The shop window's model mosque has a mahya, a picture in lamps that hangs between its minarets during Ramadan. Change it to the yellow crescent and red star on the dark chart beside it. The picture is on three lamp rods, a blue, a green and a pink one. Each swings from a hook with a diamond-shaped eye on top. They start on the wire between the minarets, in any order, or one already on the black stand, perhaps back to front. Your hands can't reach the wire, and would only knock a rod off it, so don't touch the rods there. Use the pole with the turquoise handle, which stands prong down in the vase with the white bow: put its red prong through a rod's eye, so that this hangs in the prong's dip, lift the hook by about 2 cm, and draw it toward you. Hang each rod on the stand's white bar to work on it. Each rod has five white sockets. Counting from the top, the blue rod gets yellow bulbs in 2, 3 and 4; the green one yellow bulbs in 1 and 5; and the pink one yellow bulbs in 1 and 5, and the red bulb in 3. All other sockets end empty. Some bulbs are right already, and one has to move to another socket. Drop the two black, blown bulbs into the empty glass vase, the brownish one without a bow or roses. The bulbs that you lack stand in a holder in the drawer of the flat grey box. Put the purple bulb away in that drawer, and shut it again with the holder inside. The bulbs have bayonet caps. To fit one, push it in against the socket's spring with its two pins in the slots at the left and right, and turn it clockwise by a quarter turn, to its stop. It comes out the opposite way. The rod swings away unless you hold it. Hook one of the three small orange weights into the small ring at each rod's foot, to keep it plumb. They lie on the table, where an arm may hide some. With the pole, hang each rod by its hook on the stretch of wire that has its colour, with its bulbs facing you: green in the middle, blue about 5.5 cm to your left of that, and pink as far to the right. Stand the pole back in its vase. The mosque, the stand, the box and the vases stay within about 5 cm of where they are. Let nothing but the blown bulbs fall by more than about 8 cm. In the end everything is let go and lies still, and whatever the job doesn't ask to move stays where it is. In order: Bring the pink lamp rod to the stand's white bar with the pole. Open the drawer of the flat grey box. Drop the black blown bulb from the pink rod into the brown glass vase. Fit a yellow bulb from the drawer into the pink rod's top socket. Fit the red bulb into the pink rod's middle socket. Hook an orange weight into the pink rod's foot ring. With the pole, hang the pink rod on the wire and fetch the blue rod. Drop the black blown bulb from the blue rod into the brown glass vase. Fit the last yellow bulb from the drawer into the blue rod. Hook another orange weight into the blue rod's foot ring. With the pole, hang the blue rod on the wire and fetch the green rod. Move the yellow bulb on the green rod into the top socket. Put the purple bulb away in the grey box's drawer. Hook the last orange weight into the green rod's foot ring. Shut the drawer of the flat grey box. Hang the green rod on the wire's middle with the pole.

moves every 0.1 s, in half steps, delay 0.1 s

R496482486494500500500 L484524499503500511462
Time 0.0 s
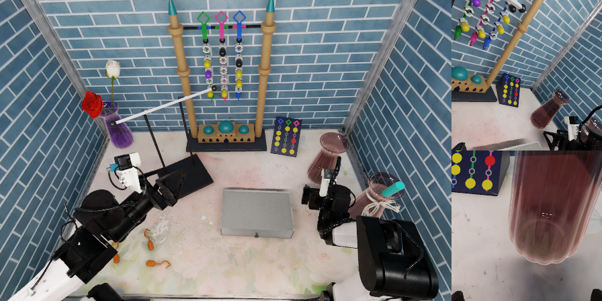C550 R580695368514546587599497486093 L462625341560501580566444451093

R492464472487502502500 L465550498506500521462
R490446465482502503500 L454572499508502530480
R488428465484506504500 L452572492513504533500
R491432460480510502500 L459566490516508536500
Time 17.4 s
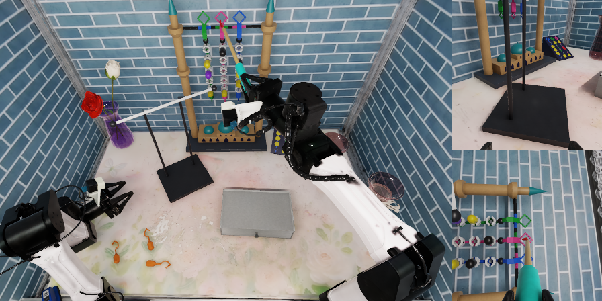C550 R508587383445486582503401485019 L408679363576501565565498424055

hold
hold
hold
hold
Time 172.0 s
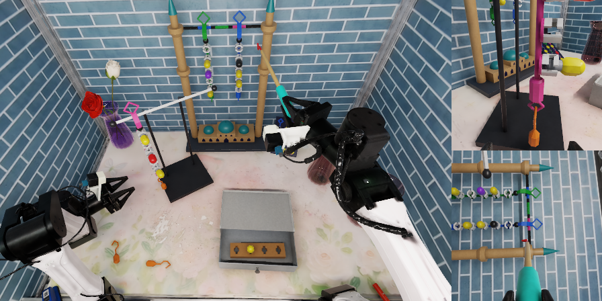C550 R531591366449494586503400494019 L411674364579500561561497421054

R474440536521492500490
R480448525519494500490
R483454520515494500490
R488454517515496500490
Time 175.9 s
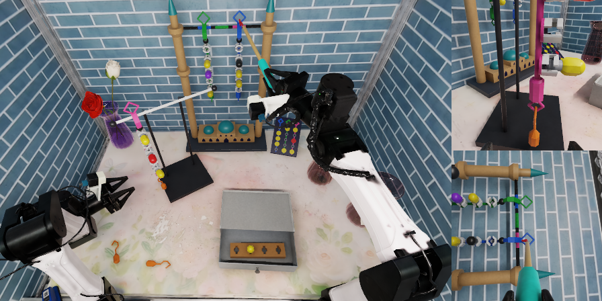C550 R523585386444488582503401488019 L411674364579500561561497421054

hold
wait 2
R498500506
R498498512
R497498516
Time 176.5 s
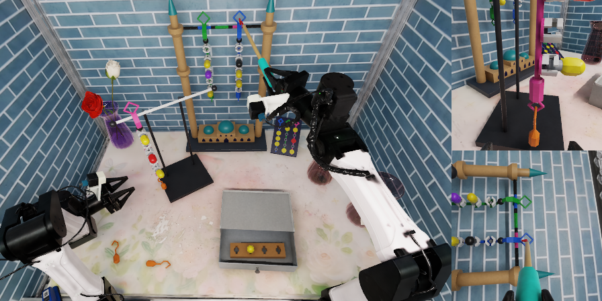C550 R523585386444488582503401487019 L411674364579500561561497421054

R497496518
R497498516
R497498516
R497500516
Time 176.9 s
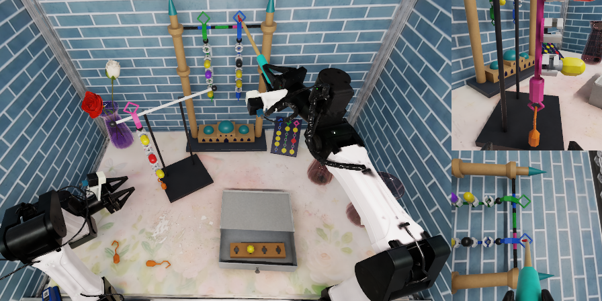C550 R522584389444487582503401487019 L411674364579500561561497421054

R497500518500500500490
R498502512
R498504508
hold
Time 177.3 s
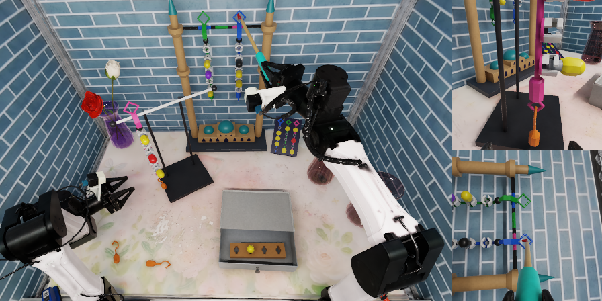C550 R522584392444487582503401487019 L411674364579500561561497421054

hold
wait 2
R500492500
R500486500504500501490
R500482500
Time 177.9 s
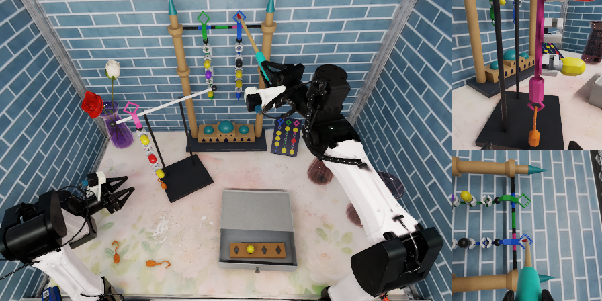C550 R522583392444487582503401486019 L411674364579500561561497421054

R500484500504500501490
R499482502
R500480500506500502490
R501474498506500500490
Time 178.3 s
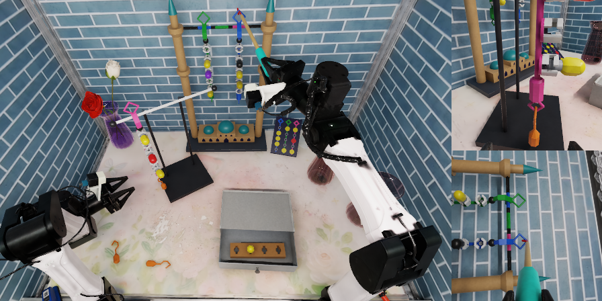C550 R521581393444485581504401485019 L411674364579500561561497421054

R501470496508500500490
R501470496508500500490
R502472494510502501490
R502474492508502500490
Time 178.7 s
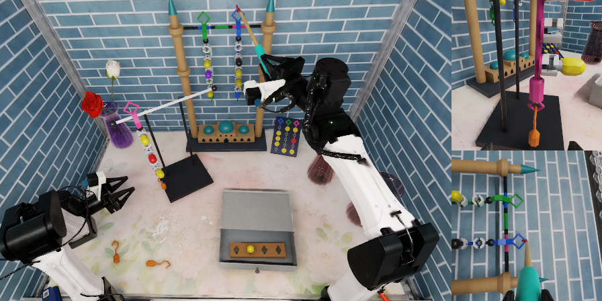C550 R521580393443485581504401484019 L411674364579500561561497421054

R502476492508502500490
R504476493508502502490
R506476494508502502490
R507476492508502502490
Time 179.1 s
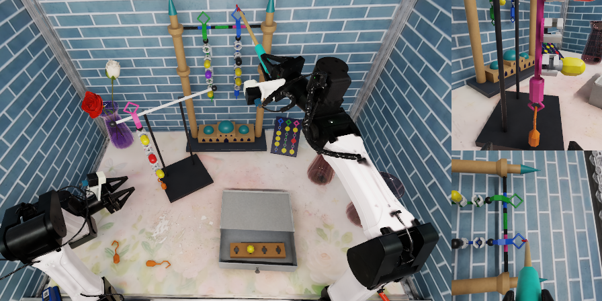C550 R521580393443485581504401484019 L411674364579500561561497421054

R504478493508502502490
R502480492508502502490
R504482493508502502490
R506482494508502502490
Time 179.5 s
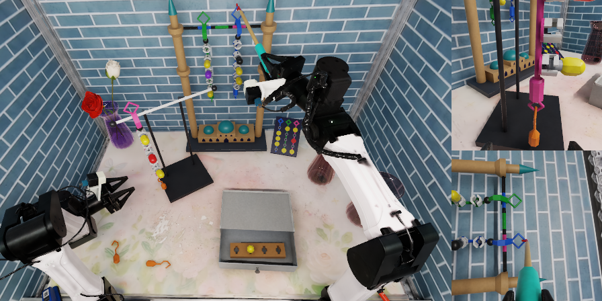C550 R521579393444484581504401484019 L411674364579500561561497421054

R504484493506502502490
R502488494
R502492494
R504494495
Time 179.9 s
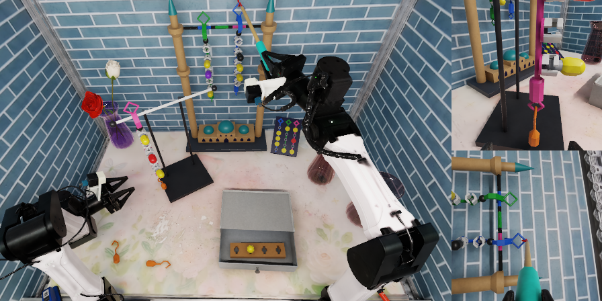C550 R522578393444482581504402482019 L411674364579500561561497421054

R502494494
R502496494
R500496494
R501496496
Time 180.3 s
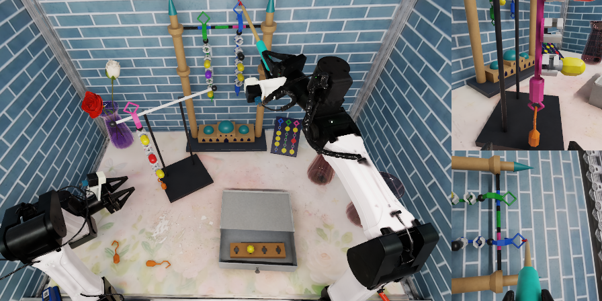C550 R522577393445482581504402481019 L411674364579500561561497421054

R499496496
R501496496
R501496496
R501496496
R499498496
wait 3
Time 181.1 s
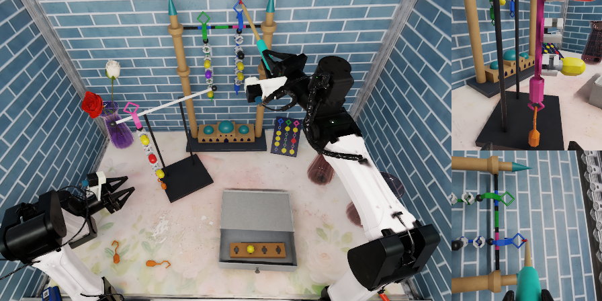C550 R522576393445481581505402481019 L411674364579500561561497421054

R499504502
R499504502
R499504502
R499504502
R499504502
R500504500
R500506500
R502506494496500499490
R503506490
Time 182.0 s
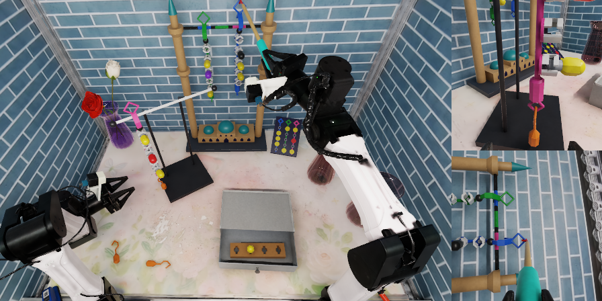C550 R522576392445481581505402480019 L411674364579500561561497421054

R505506483
R504508478494500498490
R504508474495498496490
R505508470493498496490
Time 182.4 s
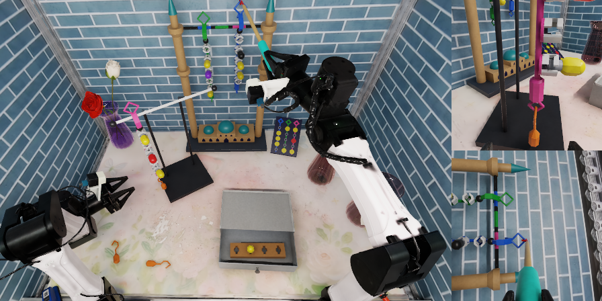C550 R522576390445482581504402481019 L411674364579500561561497421054

R506510466493498496490
R506510460492498498490
R503510455492496498490
R503514455490496497490
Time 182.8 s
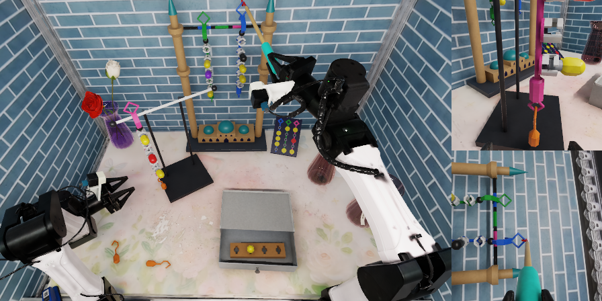C550 R524574383445483581504402482019 L411674364579500561561497421054

R504518453491494495490
R504524451489492495490
R504528445487490494490
R507530442487488496490
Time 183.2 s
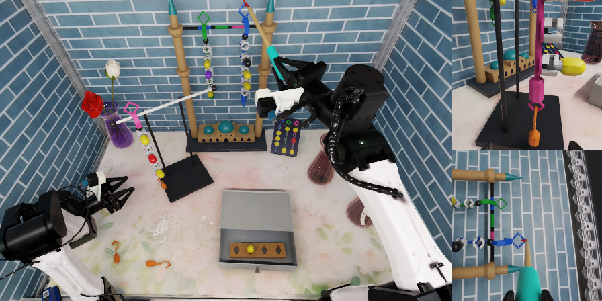C550 R526571373443483581504402482019 L411674364579500561561497421054

R509532436487486496490
R510534432487484496490
R511534430486482498490
R513536429486482498490
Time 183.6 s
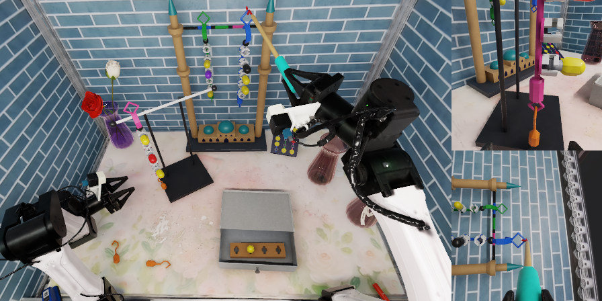C550 R529570359440484578503402483019 L411674364579500561561497421054

R505536456486486498490
R503540461484488499490
R503546461484490499490
R504556459480494498490
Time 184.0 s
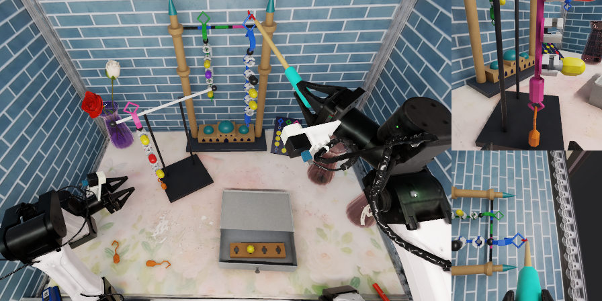C550 R532569347436483575504402481019 L411674364579500561561497421054

R501554456482496499490
R492548464484498499490
R487552475484502499490
R476554489484504499490
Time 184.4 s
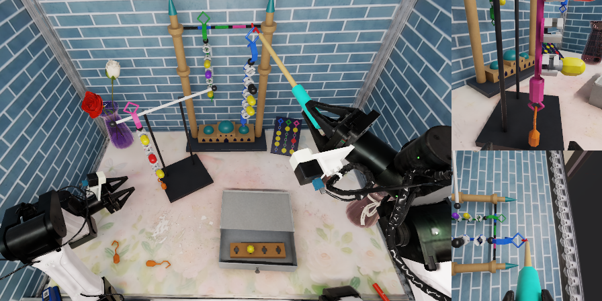C550 R533571334436483575504402481019 L411674364579500561561497421054

R470556497484508499490
R456556501484508497490
R443554501487508496490
R437552502487508496490
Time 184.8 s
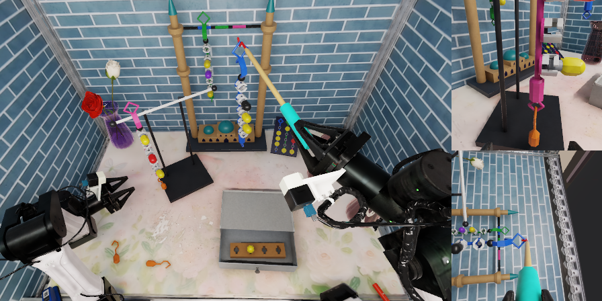C550 R526574325432483572507402483019 L411674364579500561561497421054

R434552505489508495490
R455544518491512495490
R452540515493510496490
R444530504497506497490
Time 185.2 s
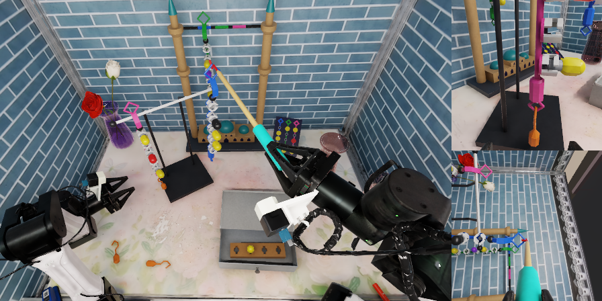C550 R516580320429488569506401488019 L411674364579500561561497421054

R440522497498500499490
R431524494499498498490
R425528494499496498490
R432526496
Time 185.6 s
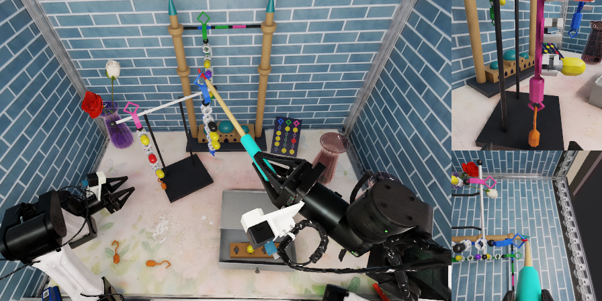C550 R509582315427487567507401489019 L411674364579500561561497421054

R428530497497496495490
R425532498497494495490
R418534496497492495490
R419532498497492495490
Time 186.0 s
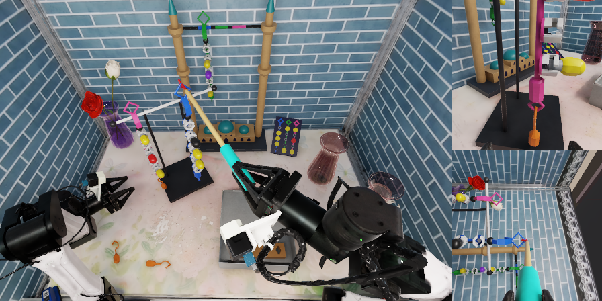C550 R500585313424489564506401490019 L411674364579500561561497421054

R427530507499494496490
R433528513499494496490
R450522512
R455518516
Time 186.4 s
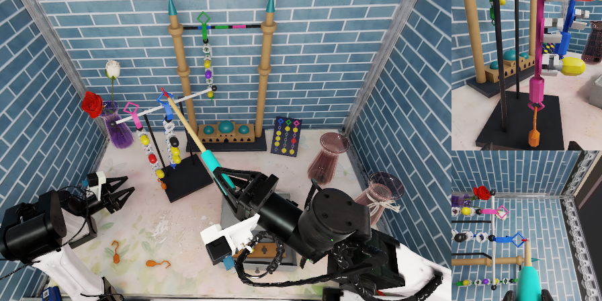C550 R492588313422491562504400491019 L411674364579500561561497421054

R459518519
R461516517
R461518517499496496490
R462516516499494496490
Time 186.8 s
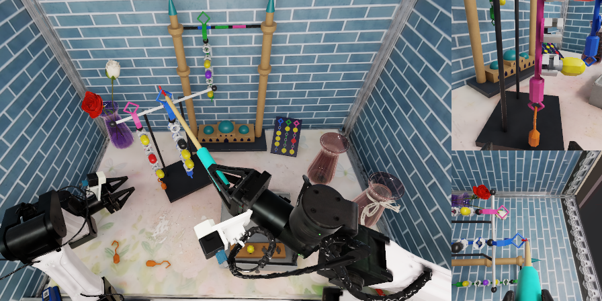C550 R490589315422491562504400491019 L411674364579500561561497421054

R464514516
R466510517
R468506517501496498490
R472502517
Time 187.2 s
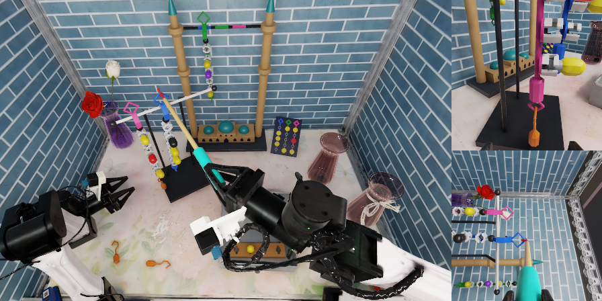C550 R488591317422493562502400492019 L411674364579500561561497421054

R473500513
R476496509
R477494506
R478494504
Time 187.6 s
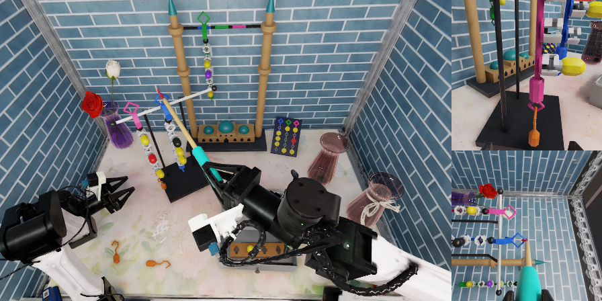C550 R487592319422494563501400492019 L411674364579500561561497421054

R478494504
R478496504
R482496503
R489498501
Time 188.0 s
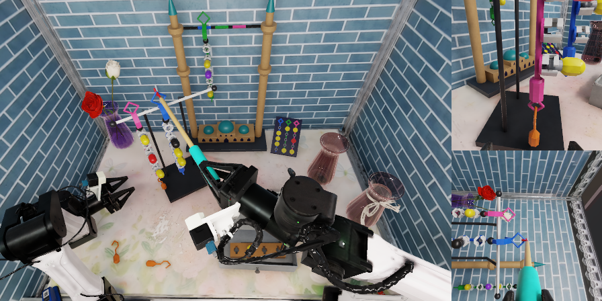C550 R485592319422494562501400492019 L411674364579500561561497421054

R496494499
R500494500
R502496501
hold
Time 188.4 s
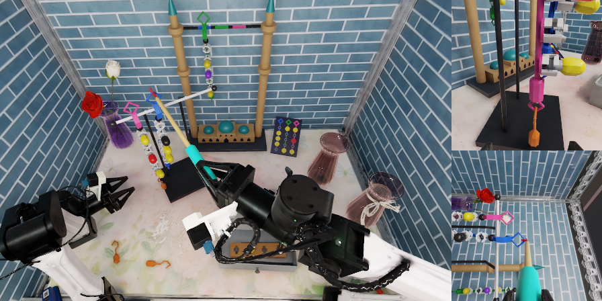C550 R484591319421493561502400491019 L411674364579500561561497421054

hold
R501504502
hold
hold
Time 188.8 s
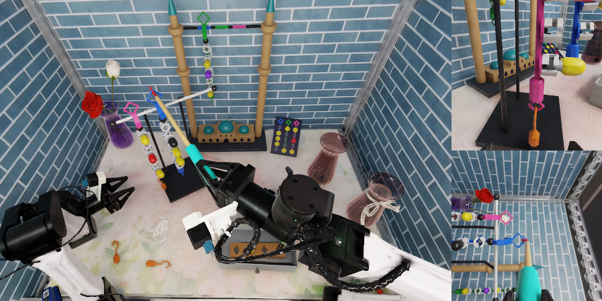C550 R484591319421493561503400491019 L411674364579500561561497421054

hold
hold
hold
hold
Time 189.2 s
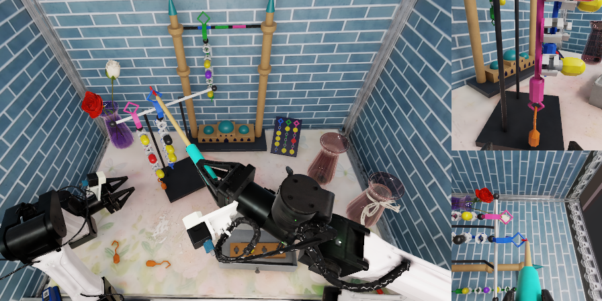C550 R484591320421493561503400491019 L411674364579500561561497421054

hold
hold
hold
hold
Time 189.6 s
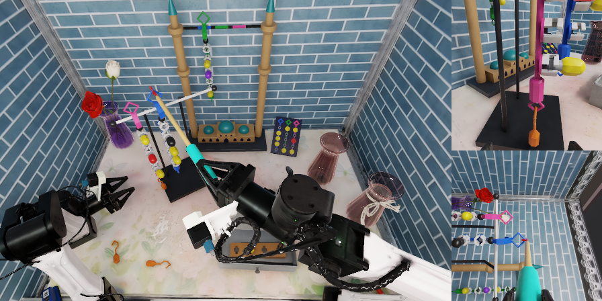C550 R484591320421493561503400491019 L411674364579500561561497421054

hold
hold
hold
R499504502498502499490
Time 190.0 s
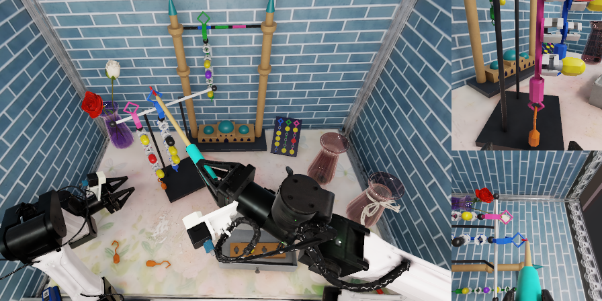C550 R484591320421493561503400491019 L411674364579500561561497421054

R499502504
R496502507
R495502509499502498490
R490502512
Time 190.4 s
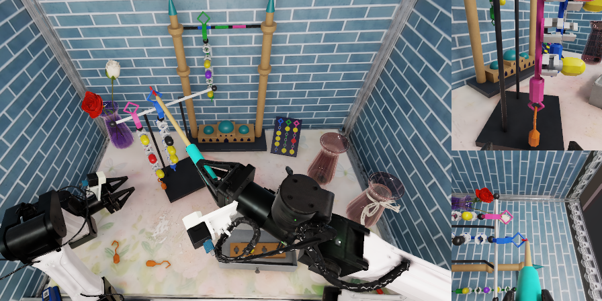C550 R484591320421493561502400491019 L411674364579500561561497421054

R490498514498504499490
R487496515
R487494517498504499490
R486492519
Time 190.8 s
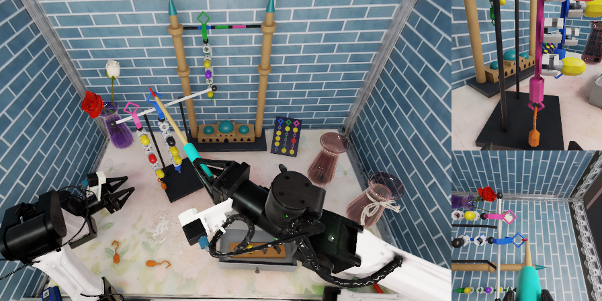C550 R482592322422495562500400492019 L411674364579500561561497421054

R486492519
R488494517498504499490
R488494517
R487492517
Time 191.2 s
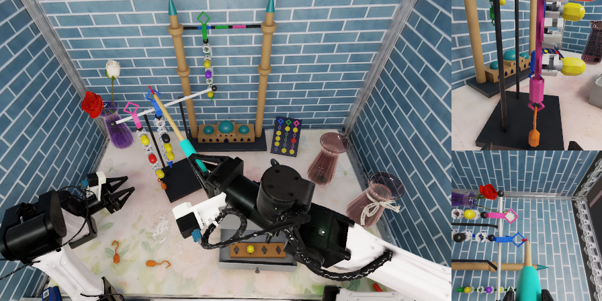C550 R480592325423496563499400493019 L411674364579500561561497421054

R488494517500504500490
R490494512
R494492505
R499492502
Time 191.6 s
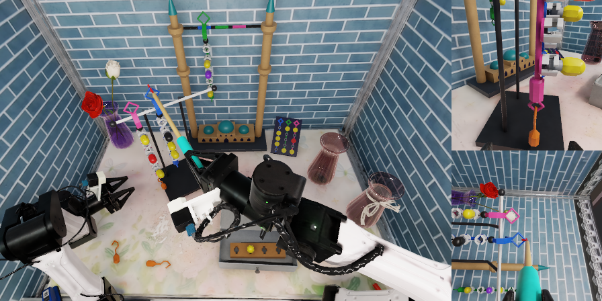C550 R478593327423497564498400493019 L411674364579500561561497421054

R502492501
R502496501
R502502501500502500490
R502506499
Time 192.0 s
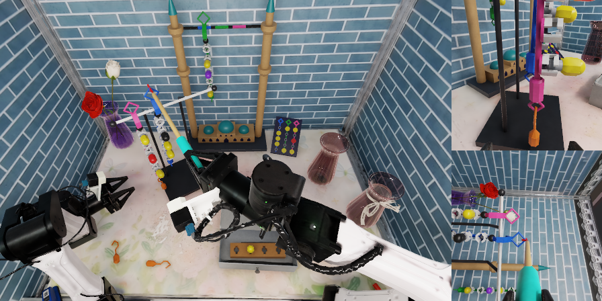C550 R478593327423497564498400493019 L411674364579500561561497421054

R505512497499502498490
R505516497
R505522497
R506526495497500495490
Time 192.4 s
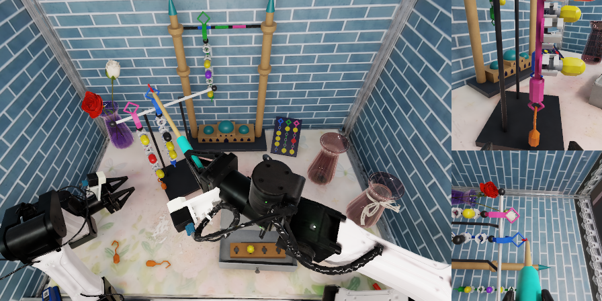C550 R478593327424497565498400493019 L411674364579500561561497421054

R506526494
R509520490
R510522488499498498490
R509522490
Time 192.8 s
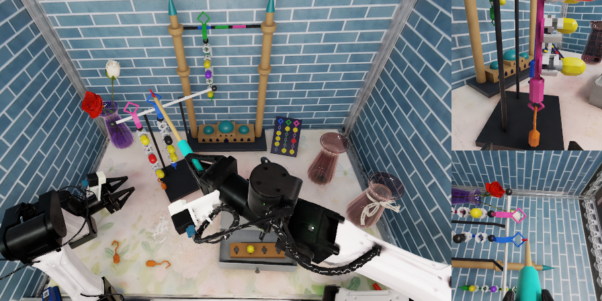C550 R478596327424500565496400494019 L411674364579500561561497421054

R505522489497498497490
R503520490
R502520492
R502520492
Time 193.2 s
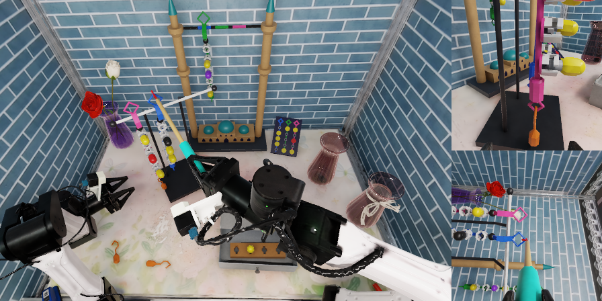C550 R479596327424499565496400494019 L411674364579500561561497421054

R502520492
R502520492
R502520492
R500520494
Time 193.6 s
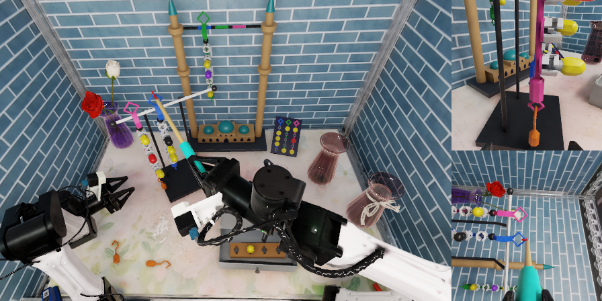C550 R479596326424499565496400494019 L411674364579500561561497421054

R497516497
R494514498
R496512499
R496512501
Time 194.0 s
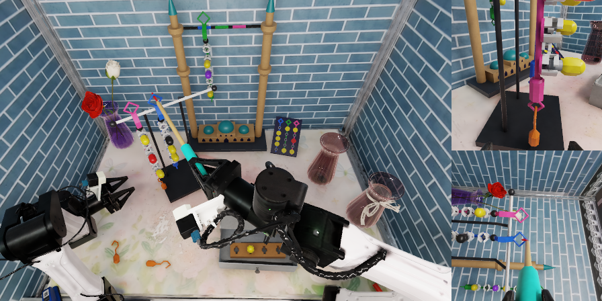C550 R480597325423500564496400494019 L411674364579500561561497421054

R498512501
R498510501
R498510501
R498508501
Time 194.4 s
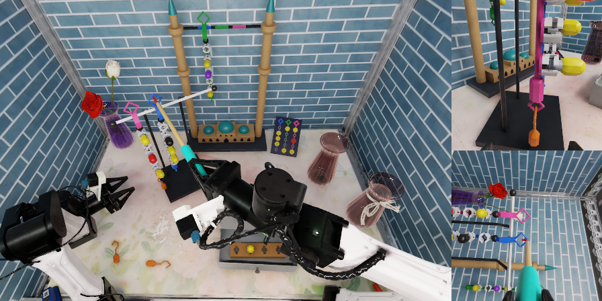C550 R479598325423500564496400495019 L411674364579500561561497421054

R498506501
R498506501
R498504501
hold
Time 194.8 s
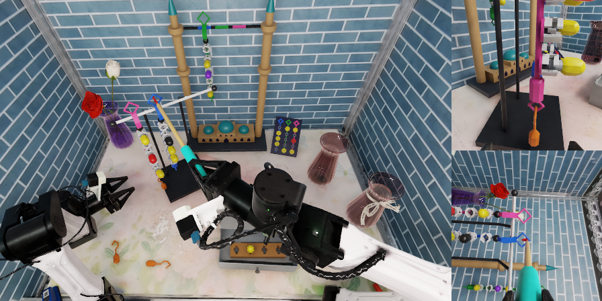C550 R479598325423501564495400495019 L411674364579500561561497421054

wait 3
R500502500
R502504499
R506506495
R509508492
R512506489
